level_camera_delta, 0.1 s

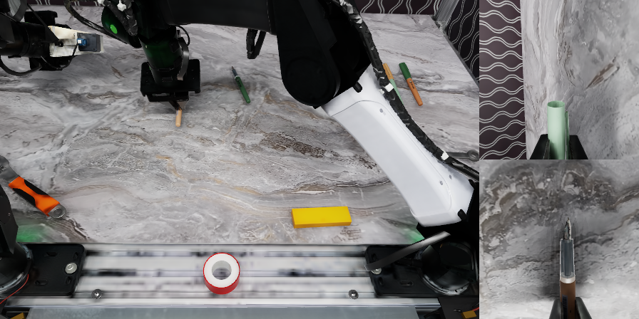R -106 466 522, 4 97 24, 100 -5 7, 10. L -314 410 630, 37 55 75, 0 80 -60, 15. Camera 489, 2 77 64, 100 -3 0

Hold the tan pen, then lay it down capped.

R527428487488487507490 L580493475502522501485
